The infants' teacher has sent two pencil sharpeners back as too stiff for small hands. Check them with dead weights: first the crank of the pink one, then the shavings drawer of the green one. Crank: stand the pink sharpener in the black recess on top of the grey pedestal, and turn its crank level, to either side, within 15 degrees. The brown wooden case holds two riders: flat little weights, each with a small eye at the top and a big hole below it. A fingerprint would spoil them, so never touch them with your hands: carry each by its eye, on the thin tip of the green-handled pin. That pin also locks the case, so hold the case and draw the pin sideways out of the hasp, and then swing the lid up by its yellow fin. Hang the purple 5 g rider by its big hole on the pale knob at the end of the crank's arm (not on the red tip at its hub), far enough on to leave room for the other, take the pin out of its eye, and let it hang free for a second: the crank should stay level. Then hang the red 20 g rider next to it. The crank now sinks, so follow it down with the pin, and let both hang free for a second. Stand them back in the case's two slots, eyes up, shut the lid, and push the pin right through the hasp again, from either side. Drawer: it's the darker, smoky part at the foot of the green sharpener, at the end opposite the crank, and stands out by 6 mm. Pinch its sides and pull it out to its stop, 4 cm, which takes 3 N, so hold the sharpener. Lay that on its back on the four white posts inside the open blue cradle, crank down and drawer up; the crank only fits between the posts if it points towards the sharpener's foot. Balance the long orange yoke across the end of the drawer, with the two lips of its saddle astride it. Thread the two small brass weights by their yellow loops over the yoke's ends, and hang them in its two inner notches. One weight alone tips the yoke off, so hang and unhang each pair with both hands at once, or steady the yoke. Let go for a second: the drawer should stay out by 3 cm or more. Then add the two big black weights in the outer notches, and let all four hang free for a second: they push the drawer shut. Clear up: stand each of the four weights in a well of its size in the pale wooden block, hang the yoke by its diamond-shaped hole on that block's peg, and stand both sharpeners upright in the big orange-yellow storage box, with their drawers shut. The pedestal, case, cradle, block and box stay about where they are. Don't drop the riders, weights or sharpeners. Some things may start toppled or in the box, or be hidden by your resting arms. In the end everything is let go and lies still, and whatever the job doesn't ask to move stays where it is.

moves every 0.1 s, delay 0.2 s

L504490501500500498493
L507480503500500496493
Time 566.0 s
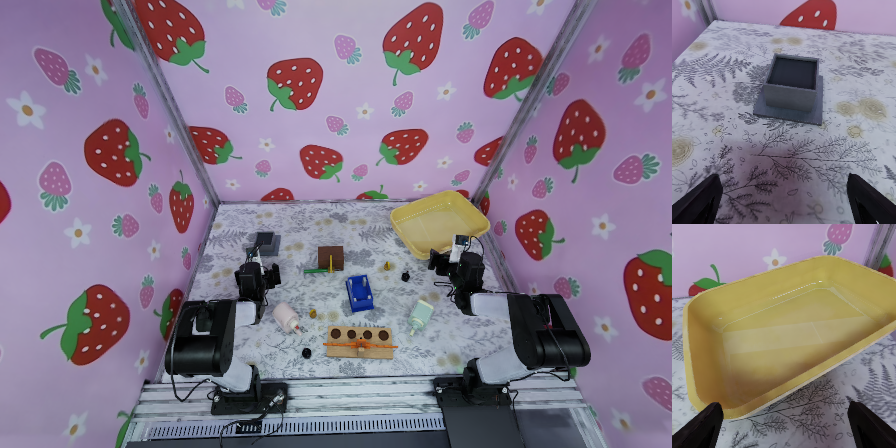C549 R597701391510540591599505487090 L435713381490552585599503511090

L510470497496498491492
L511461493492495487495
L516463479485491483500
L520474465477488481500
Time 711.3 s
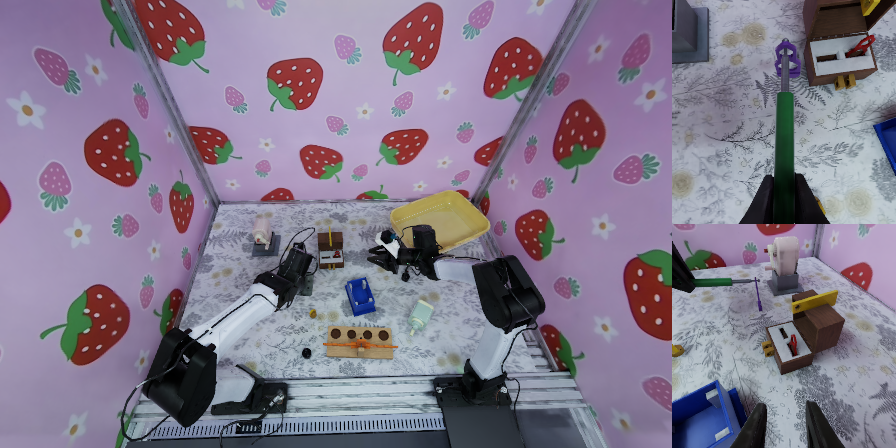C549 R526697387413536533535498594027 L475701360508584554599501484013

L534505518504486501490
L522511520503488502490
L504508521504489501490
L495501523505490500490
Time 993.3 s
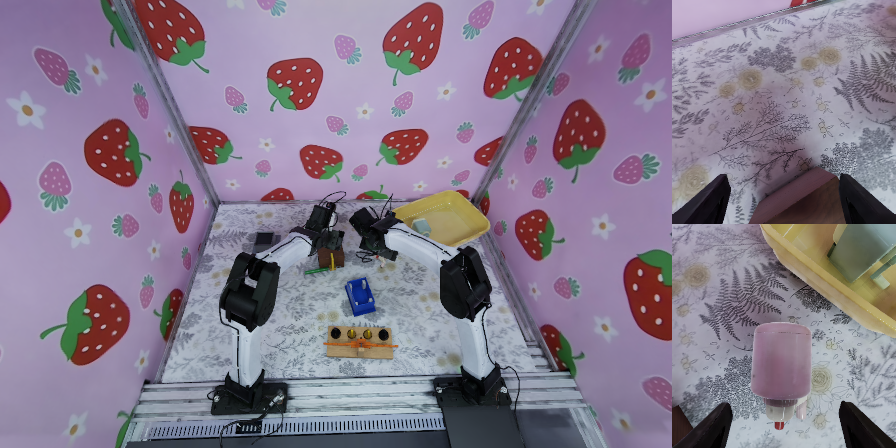C549 R542703396530584545587495452077 L493705407525575561592501461078

R505499499 L510477510513504495500
R505501498 L511476507510504496500
R504500500 L509476506508502496500
R503500500 L508478505507502497500
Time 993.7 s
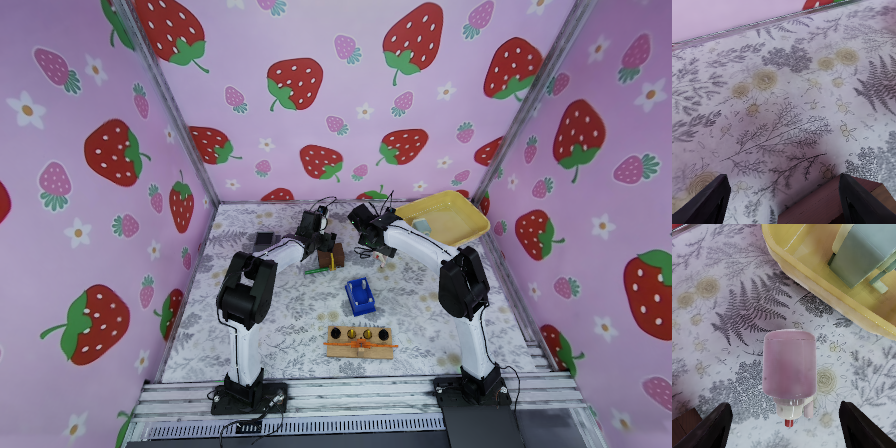C549 R542700397530584546586497450077 L489708410527571565592502460078

R502500500 L507479504506502497500
L507479503506502497500
L506481503505501497500
L505483502505501498500
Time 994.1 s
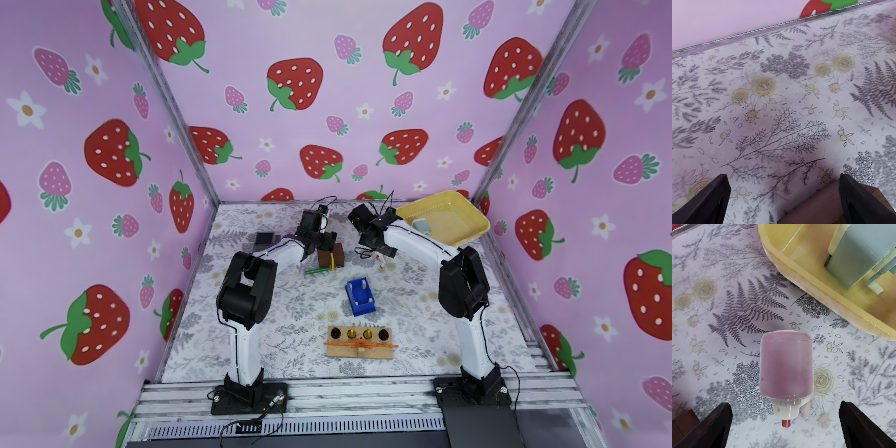C549 R543699397531583546586496449077 L489707411528569566591502459078

L503486501504500499500
L501491501
hold
L498503500
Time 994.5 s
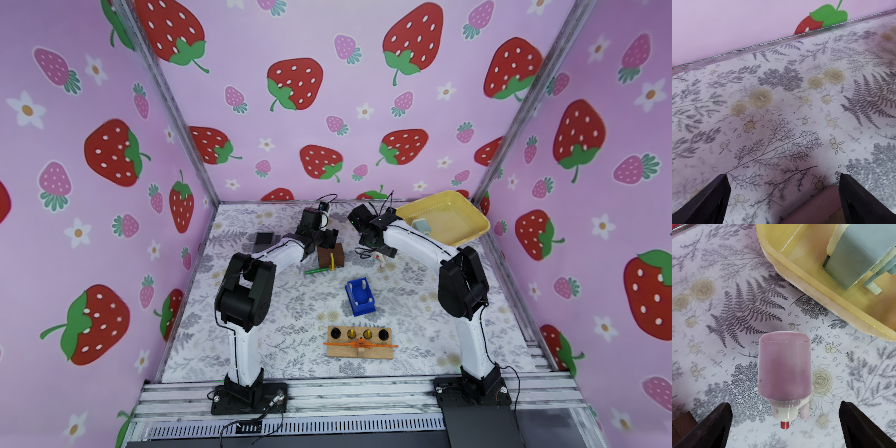C549 R543700397532583546586496449077 L491703412531565569591502458078

L498504499
L498504499
L498504499
L499503499
L499503499
L499503500
L499502500
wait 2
R507508501499501499500
R514517502498502499500
R516525506
R516531508
R514530515500501501500
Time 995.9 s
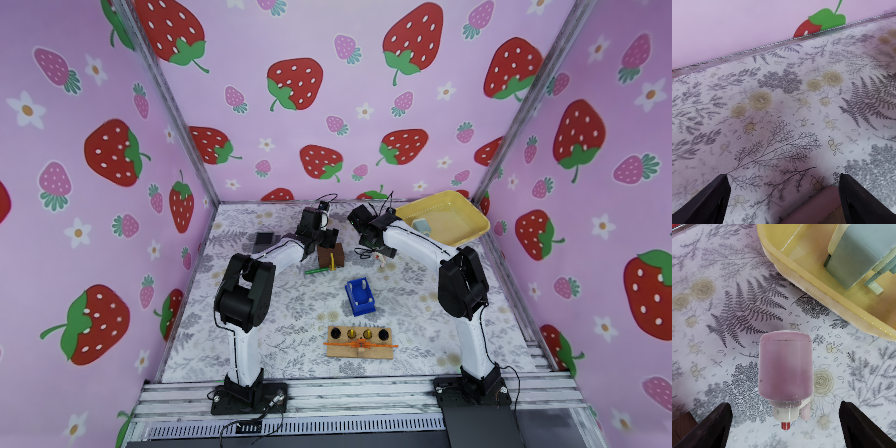C549 R543701397532583546586496449077 L491702412531565569591502458078

R511528519502499502500
R504523519502498502500
R499519517502496502500
R497515511501496502500
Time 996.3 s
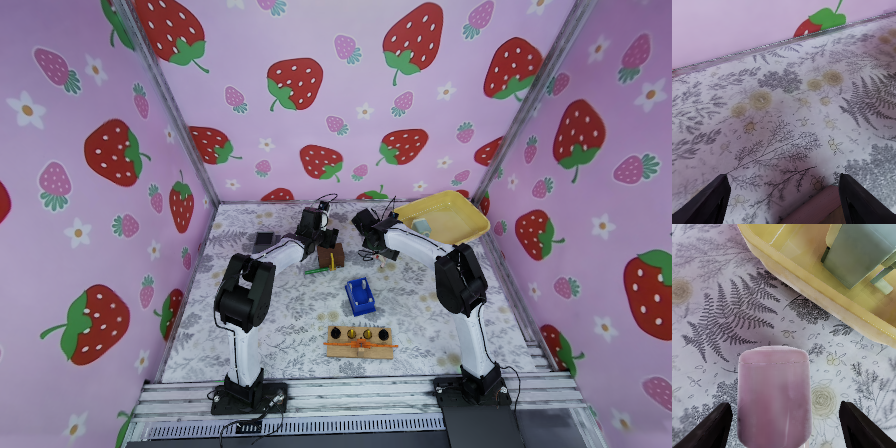C549 R547709401533583545584495447077 L491702412531565569591502458078

R498510507500497501500
R501508503
R502508501
R503506501498498501493
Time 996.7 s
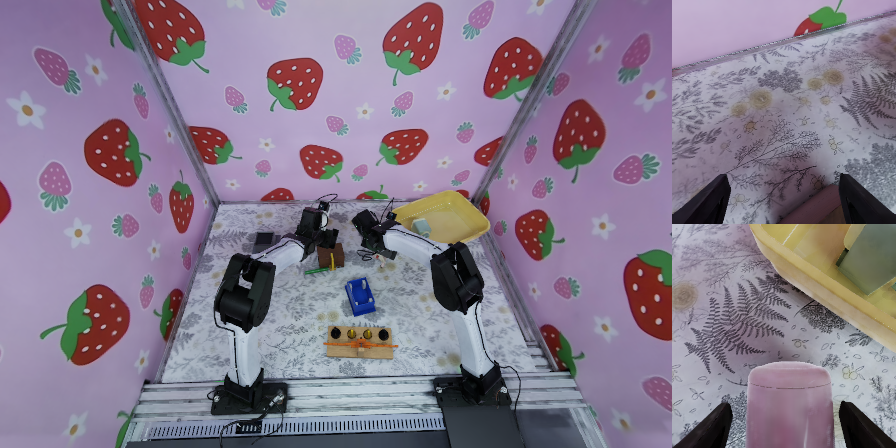C549 R546712404532582548585497448077 L491702411531565569591502458078

R502505501499498501493
R503505501499498501486
R503505500498499501486
R503503499499499501486
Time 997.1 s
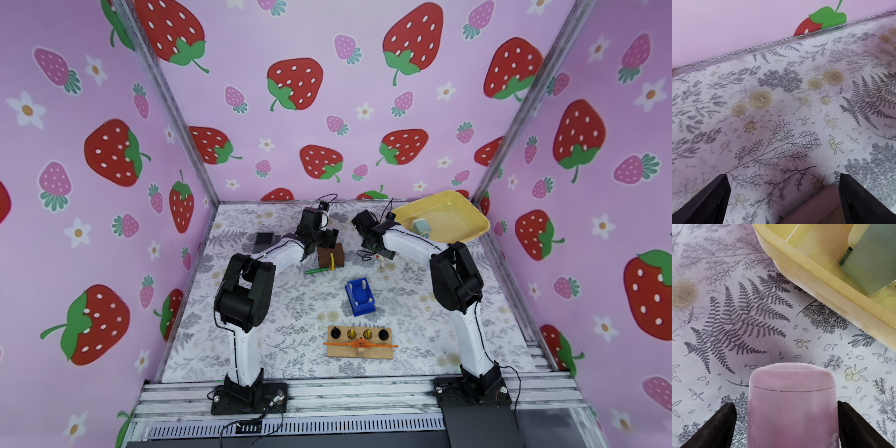C549 R546713405531582548586497449068 L491702411531565569591502458078

R501501500499500501486
R499500499500500500486
R500500499500500501486
R499500499500500501493
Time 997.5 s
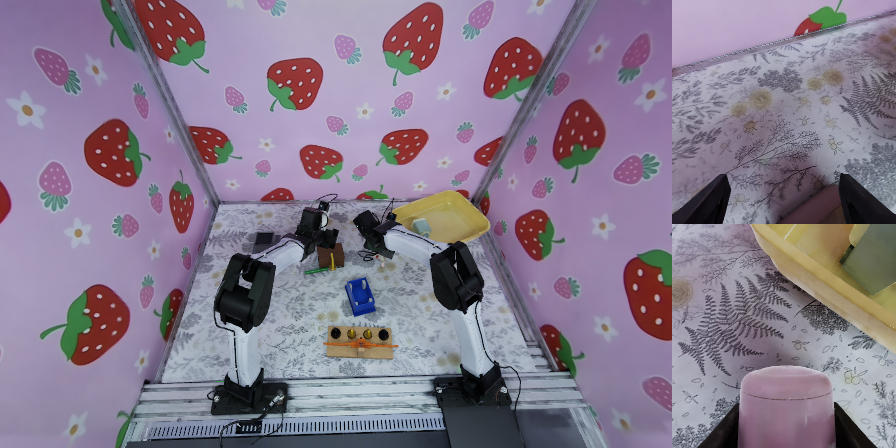C549 R547714405531582548586497450055 L491702411531565569591502458078

R500500499500500501493
R500500499500500500493
hold
hold
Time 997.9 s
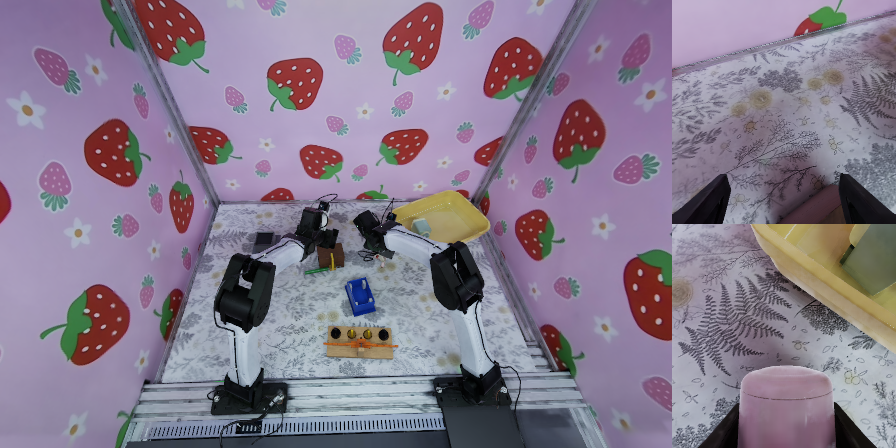C549 R547714405531582548586497450055 L491702411531565569591502458078

hold
R496481501503500502490
R493462504506500504490
R492449496506499504490
R492435489506498503490
R502423478506499502490
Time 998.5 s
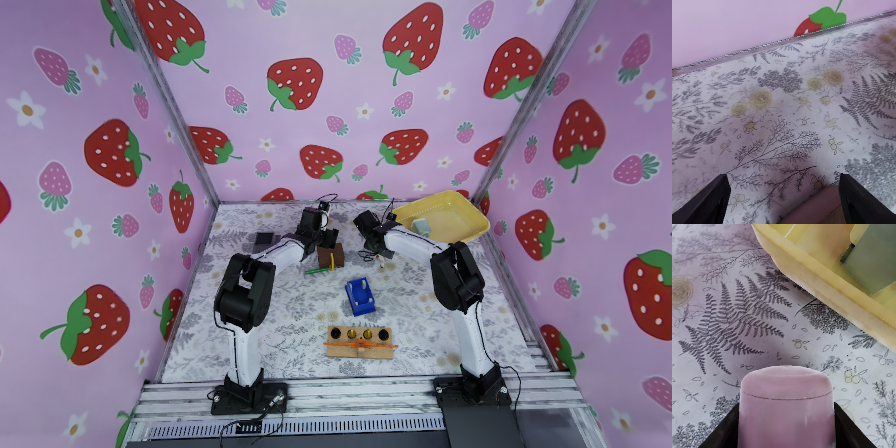C549 R546714404530583547587497450055 L491702411531565569591502458078

R509419468505499500490
R527417465505501500490
R543421464503503499490
R556428470502503498490
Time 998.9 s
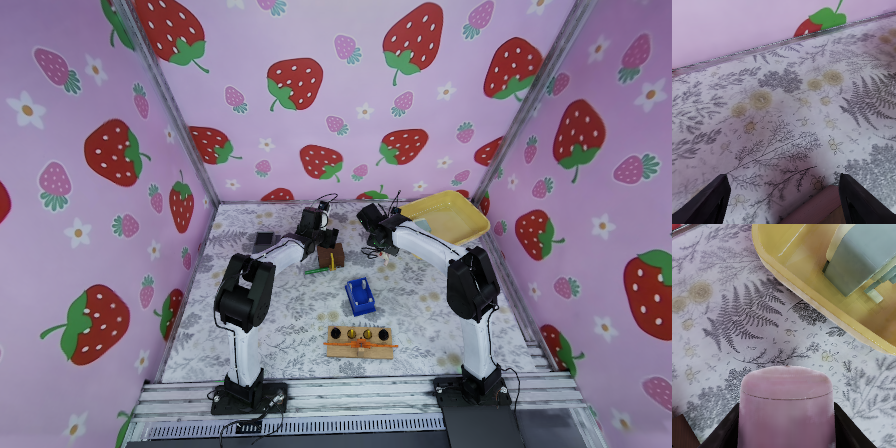C549 R547697397527583548588499452055 L491702412531565569591502458078

R563432477502502497490
R570436491504501497490
R570438501506499497490
R570458518504497496490
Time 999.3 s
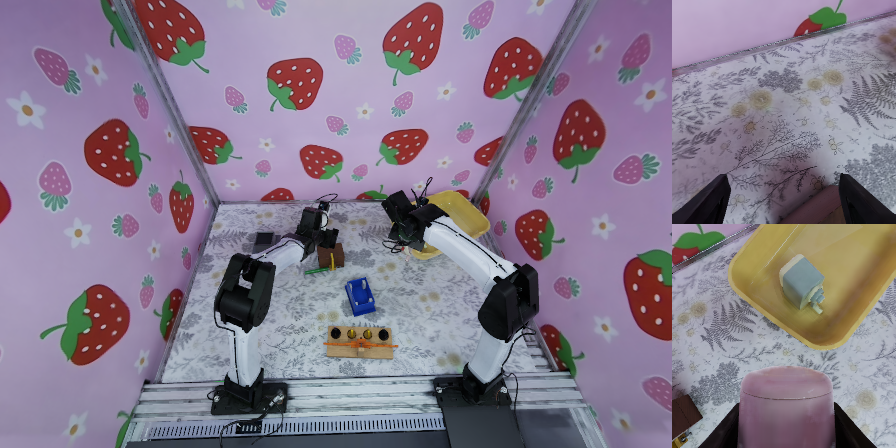C549 R563677389527583548586501449055 L491702412531565569591502458078

R568473532503495496490
R565484543503494496490
R561490551504493496490
R554498560506493496490
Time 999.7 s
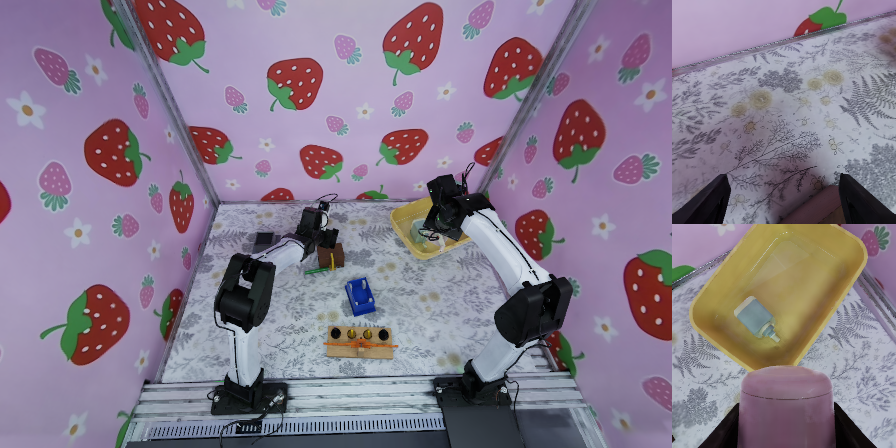C549 R589670392530584546584499446055 L491702412531565569591502458078

R549502565507493497490
R542507570508493497490
R537510574509493497490
R528516574510494497490
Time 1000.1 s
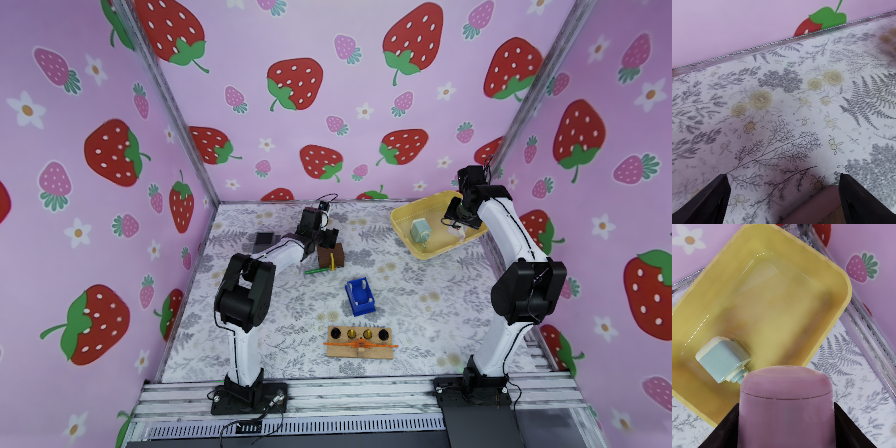C549 R608677407530585543585496448055 L491702412531565569591502458078

R522519572510495497490
R514520564510496497490
R510518558510497497490
R506519541507498497490
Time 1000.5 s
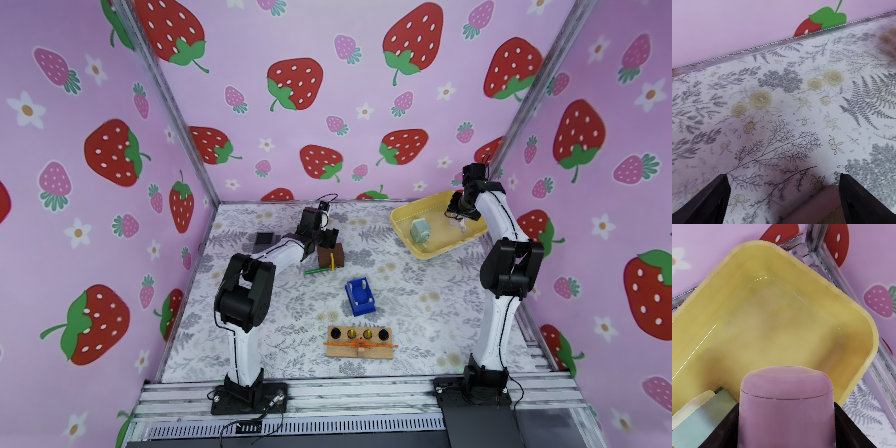C549 R618691426529585544587496451055 L491702412531565569591502458078

R504521530506499497490
R504514520506500497490
R504508517507500497490
R503501516507500497490
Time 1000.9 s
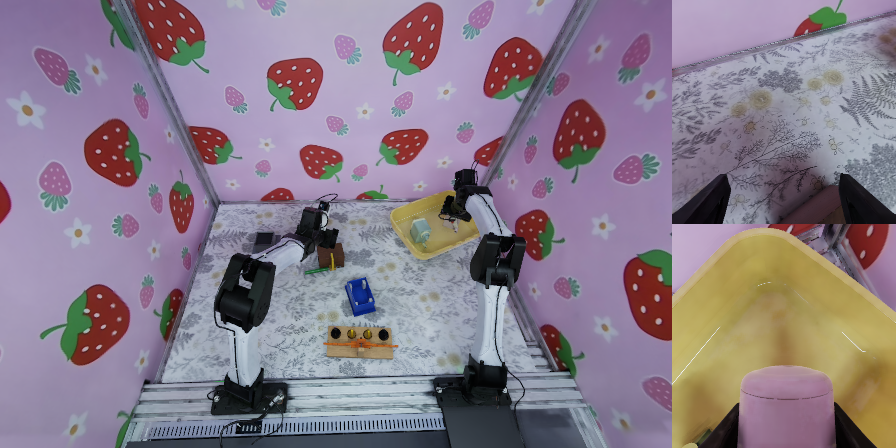C549 R619704435528586544588495453055 L491702412531565569591502458078

R503497515507500498490
R503493515507500498490
R503491513507500498490
R503491512506500497490
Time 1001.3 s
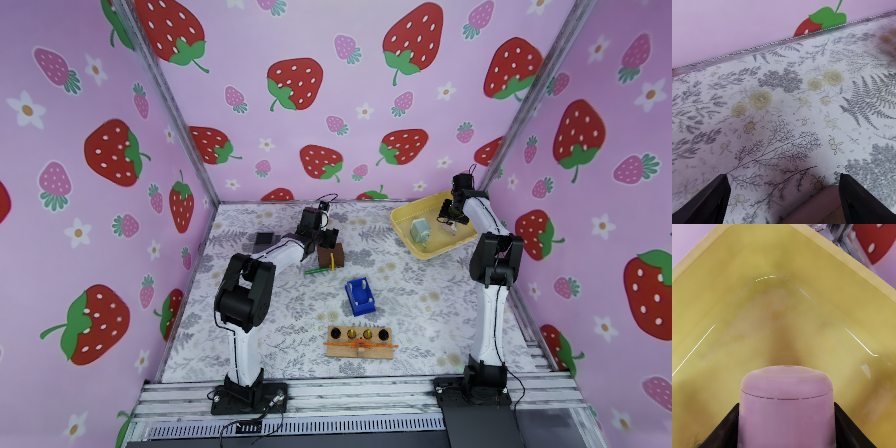C549 R619709436528585544588496453055 L491702412531565569591502458078

R504490511506500497490
R504488511506500497490
R504487511506500497490
R503488510505501498490
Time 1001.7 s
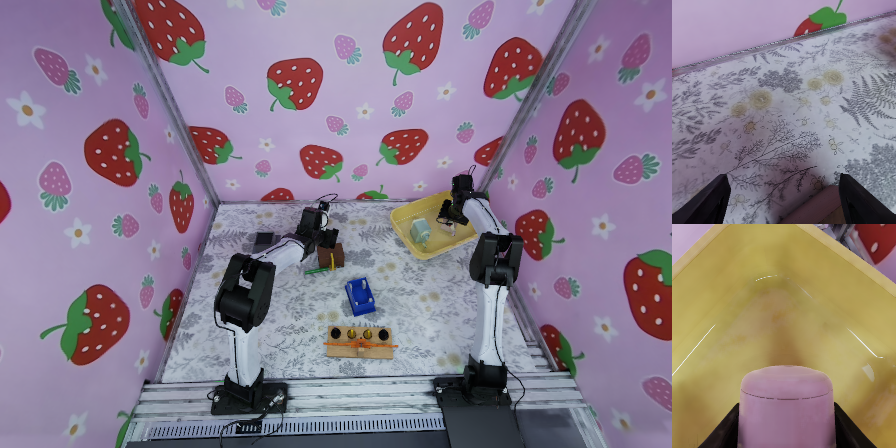C549 R619710437527585545588496453055 L491702412531565569591502458078

R503490507504501498490
R503491506503501498490
R503493505503501498490
R501494503
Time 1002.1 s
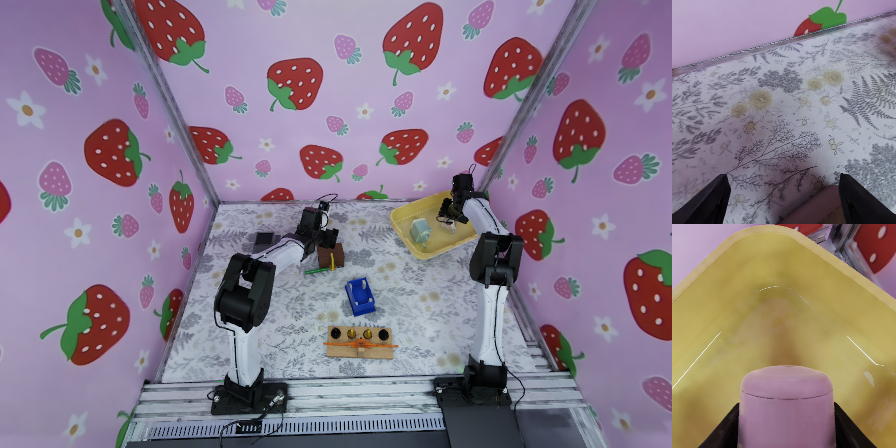C549 R619708438528583547588497454055 L491702412531565569591502458078

R500497501
hold
hold
hold
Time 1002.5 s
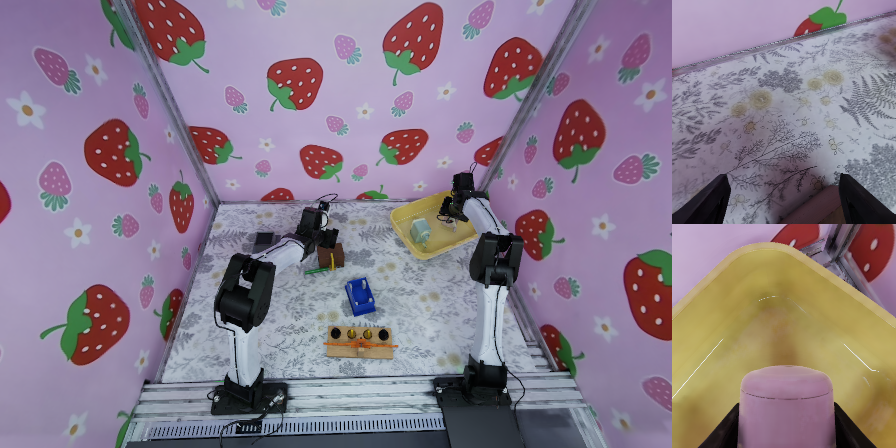C549 R620707439530582549588496453055 L491702412531565569591502458078

R500500499
R500501499
R500504499
R500506499
R500511498
R500515497
R500516497
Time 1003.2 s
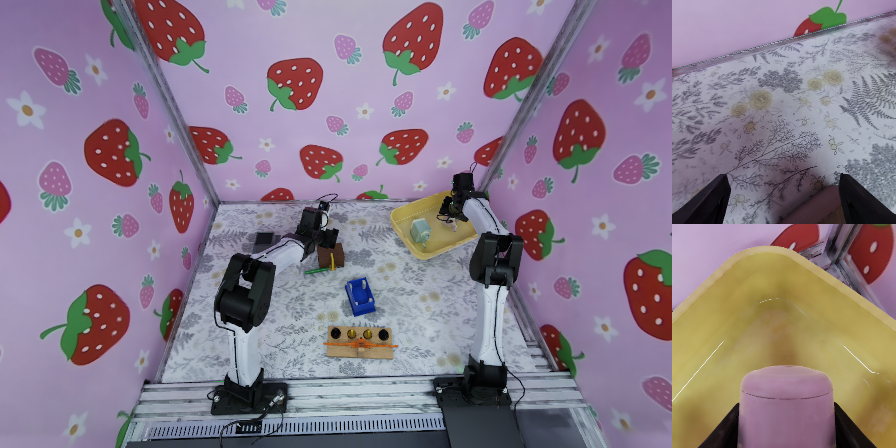C549 R620707440530581550588497453055 L491702412531565569591502458078

R500514497
R500509499
R500507499
R500504499
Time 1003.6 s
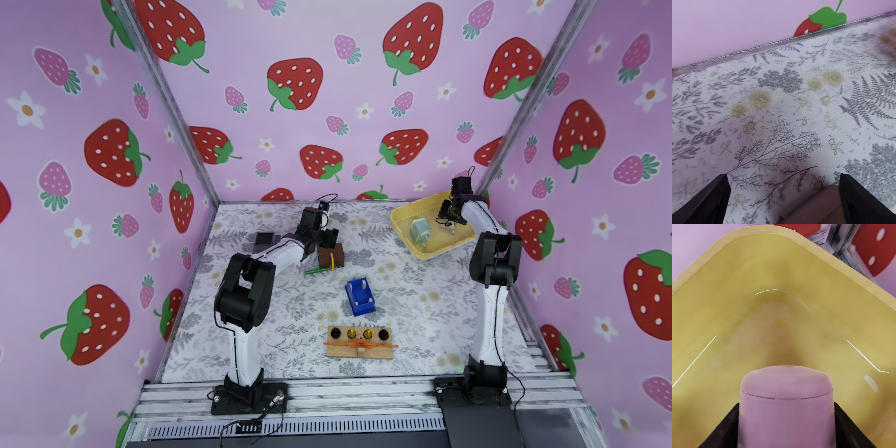C549 R620711439530582549588496453055 L491702412531565569591502458078

R500504498
R499504498498500500524
R499504497498500501524
R499504497498500501516
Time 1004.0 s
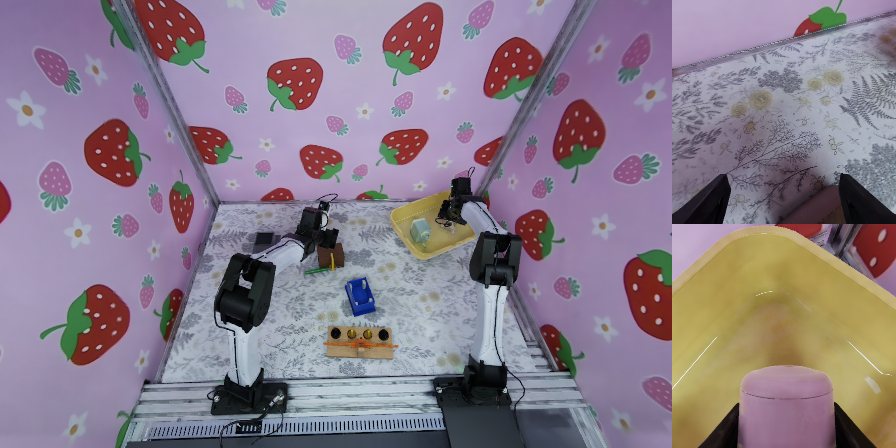C549 R620711440530581550588497453058 L491702412531565569591502458078

R499505496
R499505497
R499505497
R499505497
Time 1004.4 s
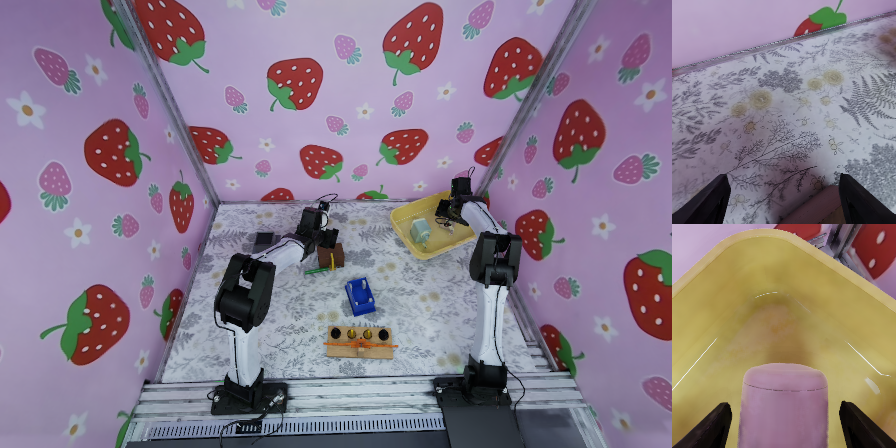C549 R620711440530581550588497452078 L491702412531565569591502458078

R499504497
R499504497
R499503498
R499503499
R499502500
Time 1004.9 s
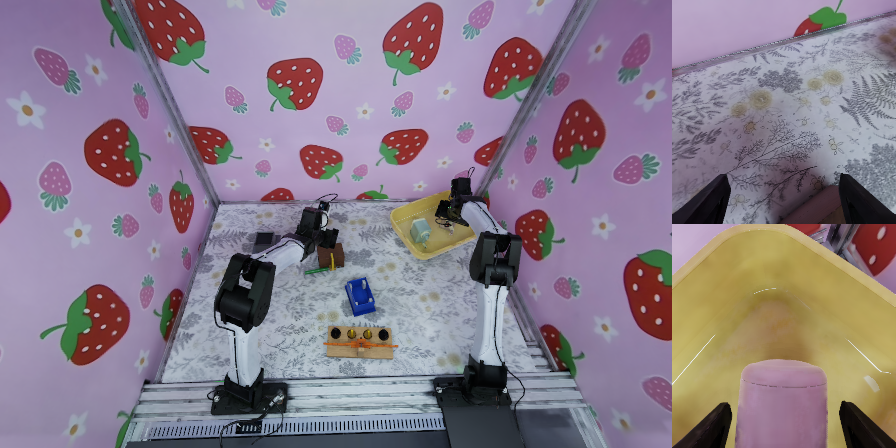C549 R620712439530582549588496452078 L491702412531565569591502458078

hold
hold
R497487500502499500500
R494473499503499499500
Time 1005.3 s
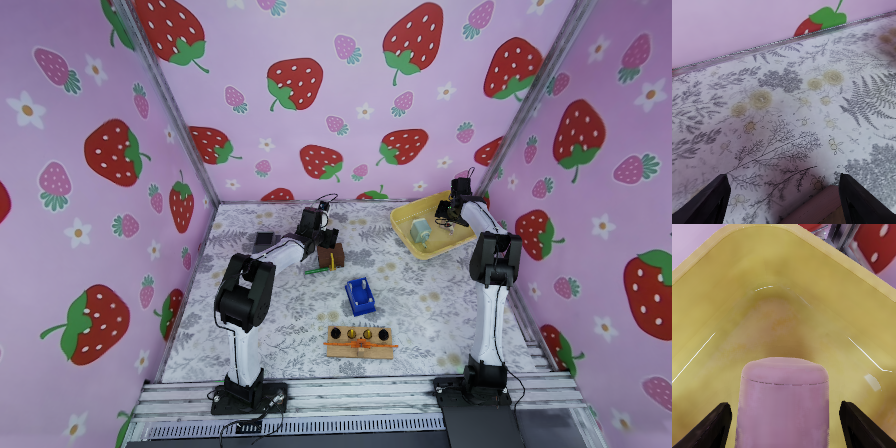C549 R620712439530582549588496453078 L491702412531565569591502458078

R490466496503498499500
R486459493504498499500
R488450489505499499500
R489447486505500499500
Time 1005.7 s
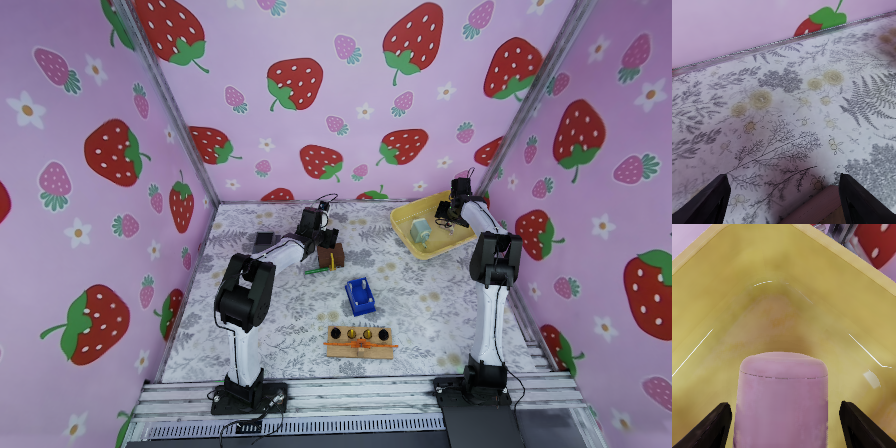C549 R620711438529583548588496453078 L491702412531565569591502458078

R491463483501500499500
R494481482498501500500
R495495484496501500500
R495499487496501500500
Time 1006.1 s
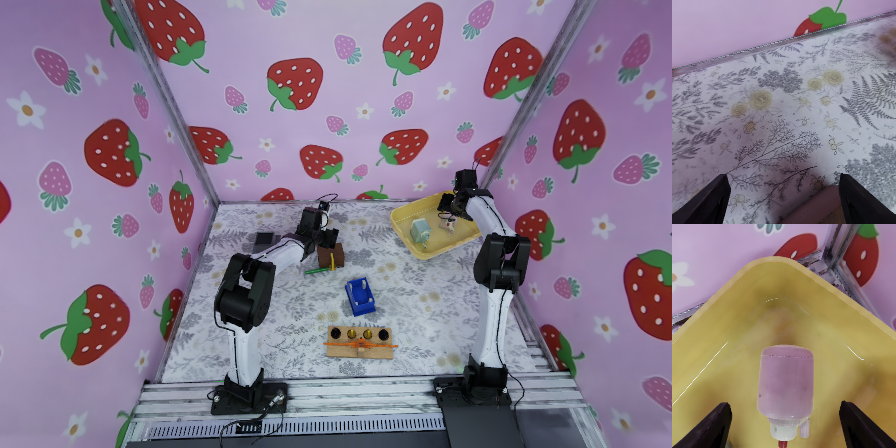C549 R618698436529581552589498454078 L491702412531565569591502458078

R496495491
R496493494
R496492496
R496491496
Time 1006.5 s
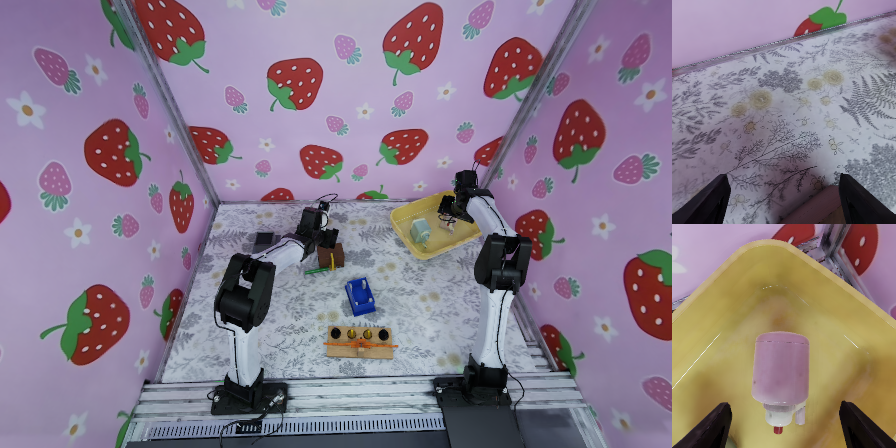C549 R618700433529583548588496453078 L491702412531565569591502458078

R497491497
R497491498
R499493499
R500497499
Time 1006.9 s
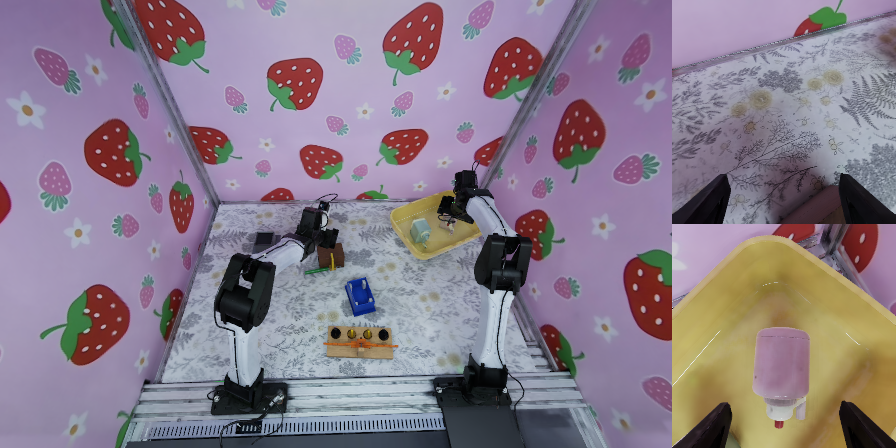C549 R617699432529583548588496453078 L491702412531565569591502458078

R501500500
hold
hold
hold
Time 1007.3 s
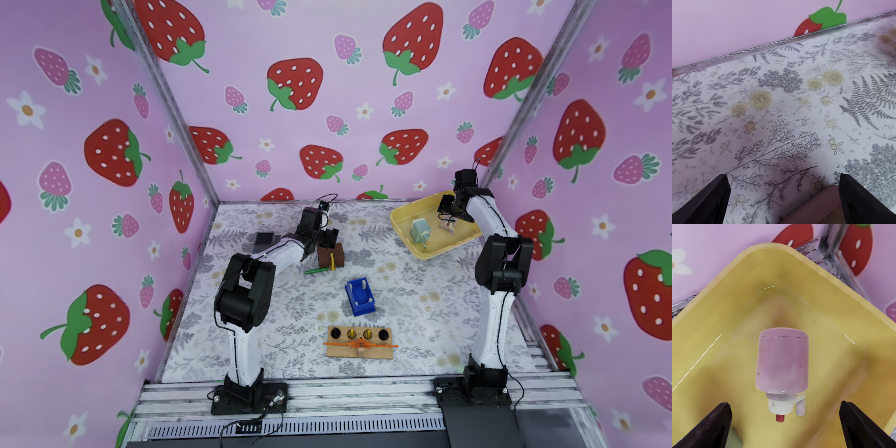C549 R617697432530582548588496453078 L491702412531565569591502458078

hold
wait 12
R500502500
R500503500
R500503500
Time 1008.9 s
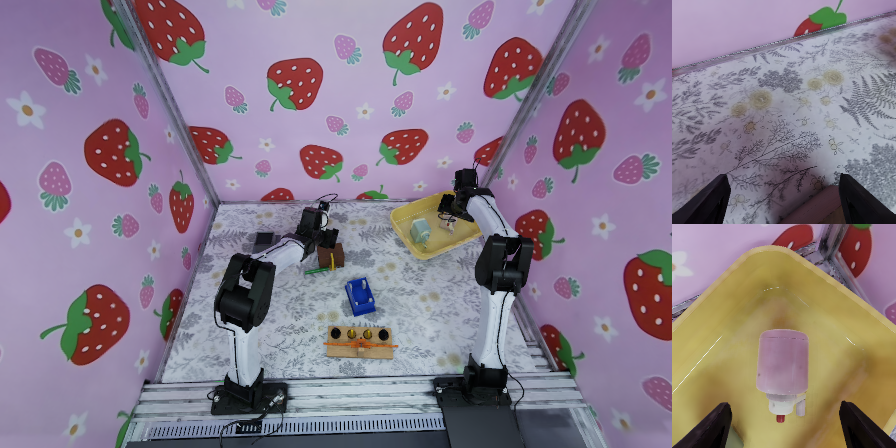C549 R617697432530582549588496453078 L491702412531565569591502458078

done
